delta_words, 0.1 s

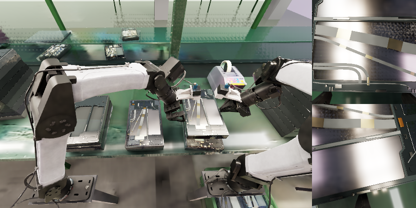R 285 434 331, -50 85 15, 21 -4 98, 0. L 110 440 331, 57 82 -1, -2 0 -100, 94. Camera 557, 0 77 64, 100 -1 0

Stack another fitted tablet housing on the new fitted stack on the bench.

R left 71 up 19 near 8 tipnear 2 ccw 1 tipleft 11 L left 15 up 26 away 5 tipaway 4 cw 2 tipright 7 open 1
